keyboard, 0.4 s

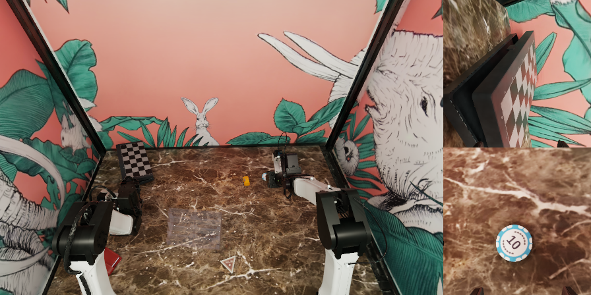R 210 831 604, -16 75 64, 98 8 15, 55. L -398 806 564, -41 25 88, 16 -93 33, 48. Camera 893, -1 73 69, 100 2 0

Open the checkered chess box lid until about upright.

R> x1 L> a5 f5 s1 i1 q1 l3 x1
